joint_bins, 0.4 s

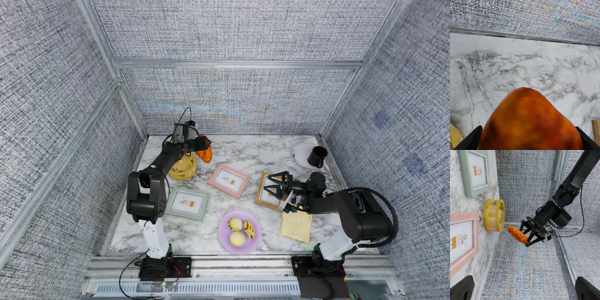R joints 4 94 25 71 -77 -91, 283 -125 179, 17 98 1, -4 0 100, 94. L joints -7 109 86 -18 22 -14, 519 179 185, 66 -45 -60, -22 -88 42, 76. Camera -125 71 886, 65 -1 -76, -1 -100 0

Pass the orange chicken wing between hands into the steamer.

128 128 128 128 128 128 255 141 174 222 33 89 172 190
